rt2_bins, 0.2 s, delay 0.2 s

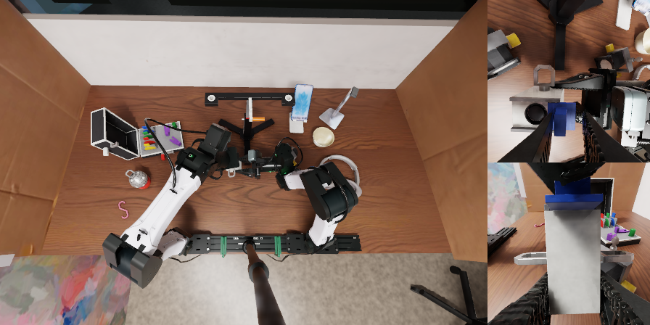R 287 46 129, -2 100 -9, 100 2 2, 36. L 285 60 209, 34 -39 -86, 3 -91 42, 25. Camera 26 39 902, 33 -2 -94, 0 -100 2

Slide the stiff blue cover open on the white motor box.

0 128 128 127 127 129 130 255 128 130 130 128 128 128 101
